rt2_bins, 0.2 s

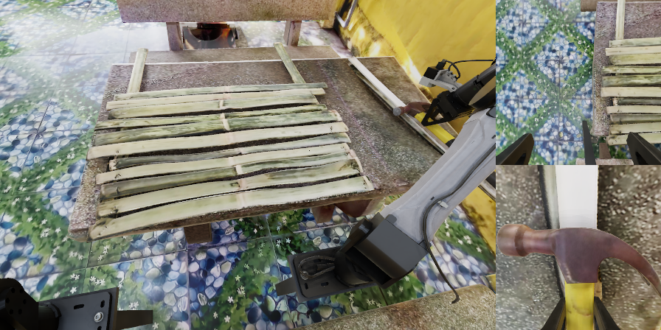R 308 -632 47, 16 7 -98, 21 -98 -4, 26. L 279 307 299, 47 0 -88, 1 -100 0, 92. Camera -26 -19 458, 52 -17 -84, -18 -98 9

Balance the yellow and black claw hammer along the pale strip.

0 128 128 128 128 128 127 255 128 128 128 128 128 128 0
